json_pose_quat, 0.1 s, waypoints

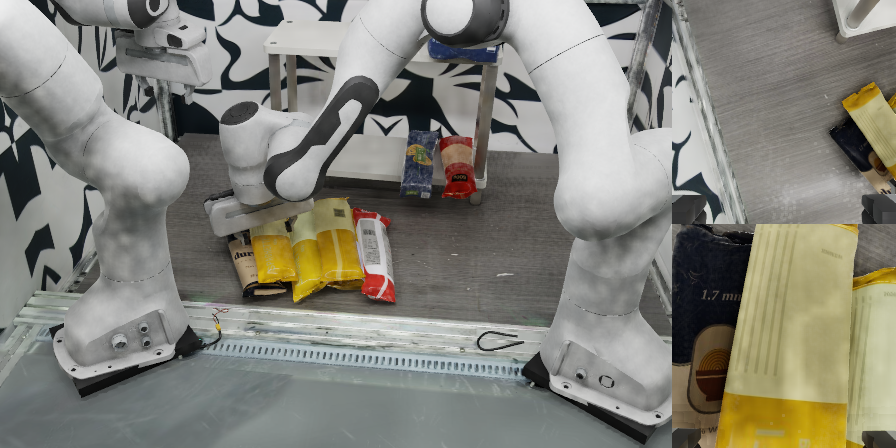R 258 206 61, 17 -8 -98, 39 -91 15, 78. L 384 419 292, 1 0 -100, -30 -96 -1, 77. Camera -879 -59 826, 84 9 -54, 11 -99 0
{"right": {"position": [0.258, 0.206, 0.061], "rotation": [0.058, 0.974, 0.206, 0.077], "gripper": 0.078}, "left": {"position": [0.384, 0.419, 0.292], "rotation": [0.002, -0.989, 0.150, -0.006], "gripper": 0.077}}

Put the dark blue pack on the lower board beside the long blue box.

{"right": {"position": [0.258, 0.206, 0.051], "rotation": [0.057, 0.974, 0.205, 0.080]}, "left": {"position": [0.384, 0.418, 0.293], "rotation": [0.002, -0.989, 0.149, -0.007], "gripper": 0.078}}
